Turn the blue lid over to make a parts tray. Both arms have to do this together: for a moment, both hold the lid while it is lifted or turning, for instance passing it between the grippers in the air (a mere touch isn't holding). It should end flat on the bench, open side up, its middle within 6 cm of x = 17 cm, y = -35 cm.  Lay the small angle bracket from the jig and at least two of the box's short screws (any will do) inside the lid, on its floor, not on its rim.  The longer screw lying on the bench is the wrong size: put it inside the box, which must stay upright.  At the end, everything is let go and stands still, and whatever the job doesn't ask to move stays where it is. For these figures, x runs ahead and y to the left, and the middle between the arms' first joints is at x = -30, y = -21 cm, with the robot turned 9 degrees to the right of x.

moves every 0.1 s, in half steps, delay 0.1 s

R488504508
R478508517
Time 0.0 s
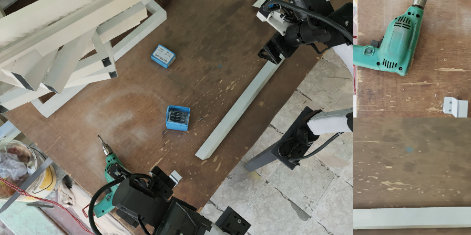C574 R568710366465590527564502576092 L477707266463586534566499575092

R455518532500498500500
R438522542
R437522540
R436522538502498499500
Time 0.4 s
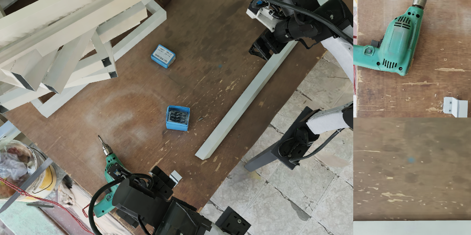C574 R561714371465590525563503577092 L477707266463586534566499575092

R433518539
R425518542504498501500
R443508532
R442508530
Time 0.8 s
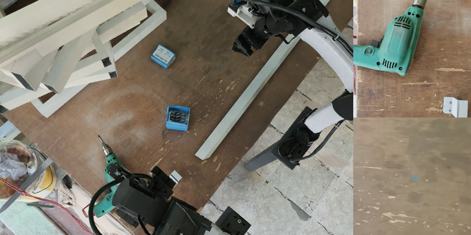C574 R551720377467591523562503578092 L477707266463586534566499575092

R437508532506500505500
R423518534506498505500
R441516526
R440518522
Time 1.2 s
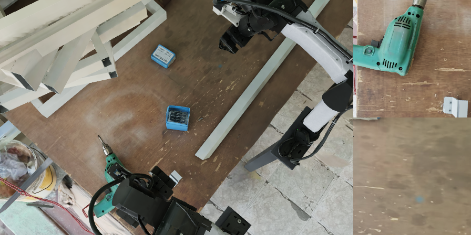C574 R541726381467592523561503579092 L477707266463586534566499575092

R434514522507500504500
R422522524507498504500
R441520518
R441522518
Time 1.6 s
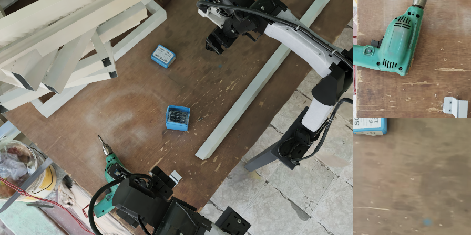C574 R532732384467592523560502580092 L477707266463586534566499575092

R434522518506500505500
R421530516506498505500
R438526510
R440526510
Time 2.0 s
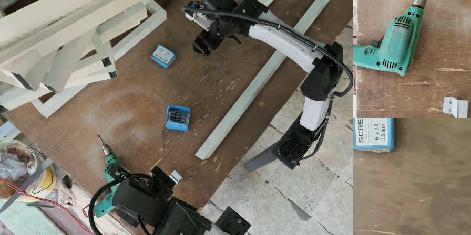C574 R523739386467592522559502581092 L477707266463586534566499575092

R434526510506500505500
R423534509506498505500
R439530506
R443532505
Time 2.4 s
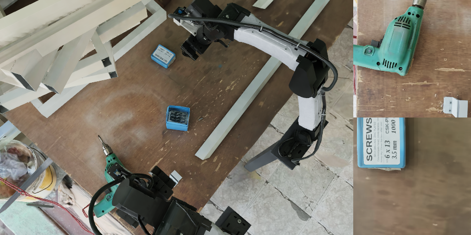C574 R514747386467592522558501581092 L477707266463586534566499575092

R437532507506500506500
R426542504506500506500
R446534500
R453534504
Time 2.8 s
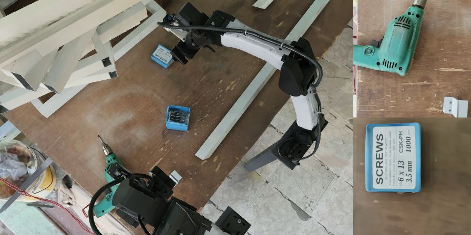C574 R506755386467592522557501582092 L477707266463586534566499575092

R455528511506500505500
R454530514506500505500
R459530508
R464518507
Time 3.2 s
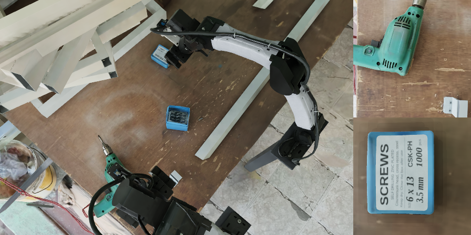C574 R501763386467592522557501582092 L477707266463586534566499575092

R467510510506500505500
R470504511506500506500
R472506513506500505500
R476508509
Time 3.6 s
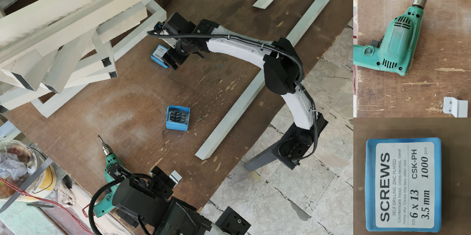C574 R499767387467592522558501582092 L477707266463586534566499575092

R474508510
R474506510506500505500
R476500509506500505500
R477498507504498505500
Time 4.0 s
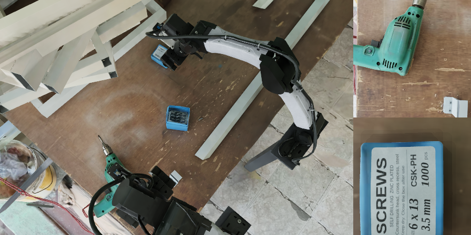C574 R498769388467592522558501582092 L477707266463586534566499575092

R479496506504498505500
R478494504504498505500
R478492504504500505500
R478492504504500505500
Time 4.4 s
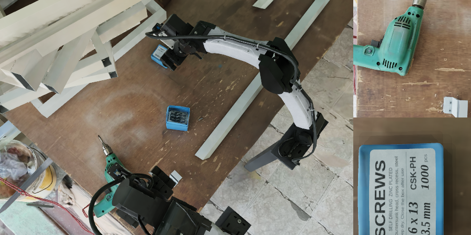C574 R498770388467592523558500582092 L477707266463586534566499575092

R480492504504498505500
R480492504504498505500
R480492504504498505500
R480492504504500505500
R480492504504500505500
R480492504504498505500
R480492504504498505500
R480494504504498505500
R482494503
R482494503
R482494503
R484494503
R484494503
R484494503
R484494503
R484494503
R484494503
R484494503
R484494503
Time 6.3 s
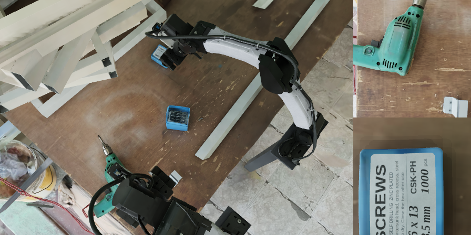C574 R497770389466591523558501582092 L477707266463586534566499575092

R487496500
R491498498
R494498500
R494498500
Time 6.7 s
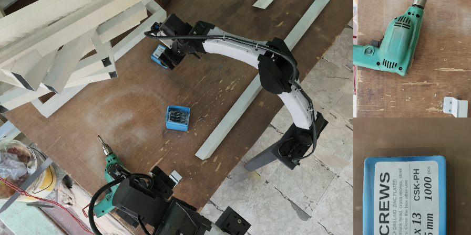C574 R496769389466591524558501582092 L477707266463586534566499575092

R494498500
R487512504
R479524506
R470548511
R465566515
R472556513
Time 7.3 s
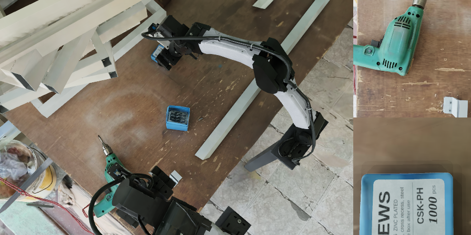C574 R492775391465590524557501582092 L477707266463586534566499575092

R481538508
R489510503502500499461
R489494503503500503461
R492496502502500501481
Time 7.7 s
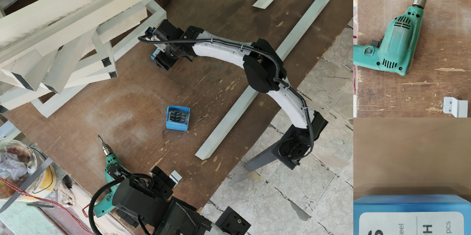C574 R490781392466591523557501582066 L477707266463586534566499575092

R496498501500500500494
R498498501500500500494
R500500500500500500494
R501480498500500500504
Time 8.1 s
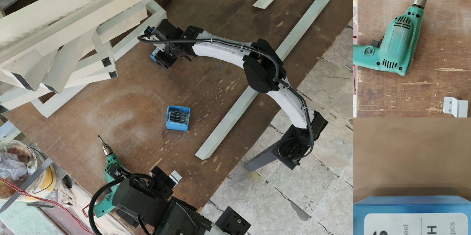C574 R489781392465591524557501582059 L477707266463586534566499575092

R505460494499500502500
R505430484491498513500
R503400474485496527500
R503396474486496529500
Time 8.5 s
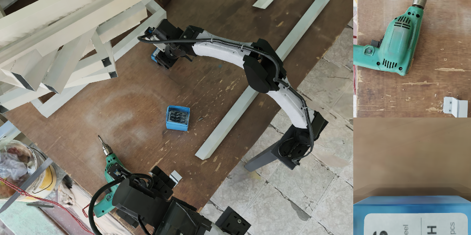C574 R490780390465591521556503583059 L477707266463586533566499575092

R500402479488498529500
R506436492491500519500
R511466497492500509500
R513476500494502506500
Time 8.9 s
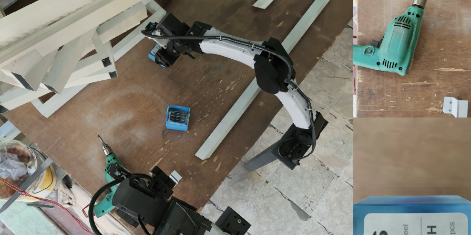C574 R488770387455588516554512583059 L477707266463586533566499575092

R513476502495502506500
R513476502
R514476504
R514476504
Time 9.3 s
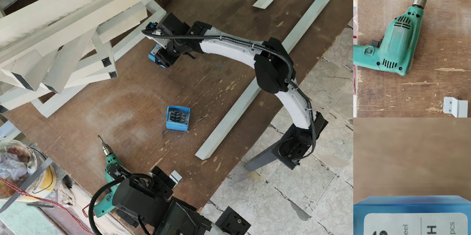C574 R488770387454587515553514583059 L477707266463586533566499575092

R514476504
R514476504
R514476504
R512474505
R507476502
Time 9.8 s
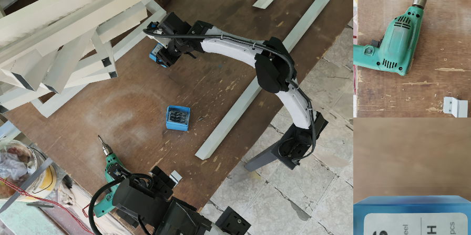C574 R489769387454587514554515583059 L477707266463586533566499575092

R502484499
R503496495
R503500497
hold
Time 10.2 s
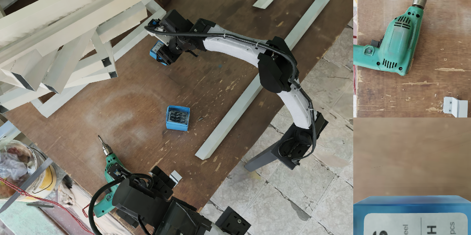C574 R489767388452587515554516583059 L477707266463586533566499575092

hold
hold
hold
R501496498
R499496498
R500496500
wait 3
R502490491497498505500 L500500508503498497460
R504484484495498510500 L499502517508496491460
R509468468486496523500 L500504535517492480474
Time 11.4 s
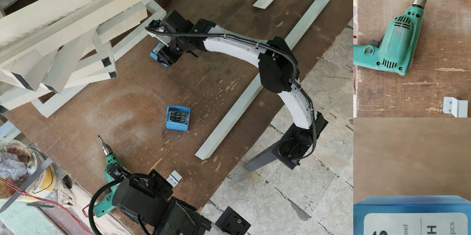C574 R490767386452587513554517583059 L477707266463587533565499576063

R509454455478496532500 L502502556527490471492
R514446442472494538500 L507498571533486465500
R511442434469494541500 L511496578536484460500
R511446428465492542500 L516494579535484458500
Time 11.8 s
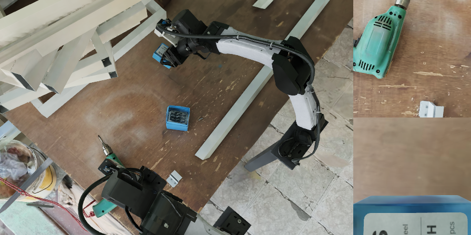C574 R493759380438578506549532581059 L475710273473588539559483579046

R513450425463490543500 L518492578535482456500
R515452424462490541500 L519490578534482454500
R517452424460490539500 L519490578533482450500
R517450424460490539500 L521490575530484449500
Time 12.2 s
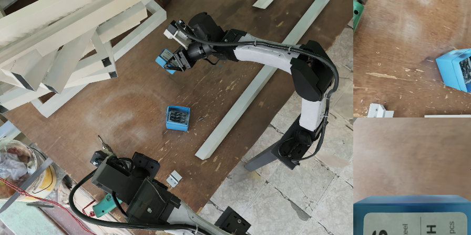C574 R495750370420560494535554576059 L476711283487586550545461580046

R517452426460490539500 L523490575528484448500
R521454425459488537500 L524486572526484448500
R522458427456488534500 L524484572524484449500
R523458426455488532500 L523484570524484447500
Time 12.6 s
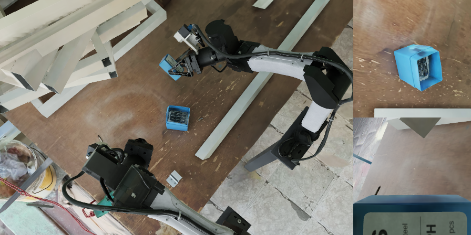C574 R498739360408535483515571569059 L477712293503581558526443578046

R522460427455488532500 L525486568520484444500
R521464425455488530500 L524486566518486442500
R519468423452486527500 L524484564518486442500
R517474424453486523500 L523482562516486443500
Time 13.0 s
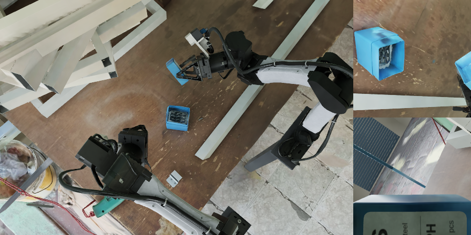C574 R502729351403507476491581558059 L479712303518574565502434575046

R515476431454486520500 L525480561514488443500
R508488450460490512500 L524480559512488442500
R500502466466494504500 L524482558511490440500
R493518485475498495500 L523482556509490441500
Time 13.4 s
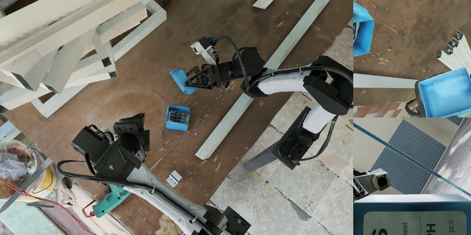C574 R506720340406486469472585544059 L481712311532564570479433571046

R489524497483500493500 L523480556509490439500
R486524502490502495500 L523480554507492439500
R486524502493502496500 L522478552506492438500
R486524502494504495500 L524482551503494443500
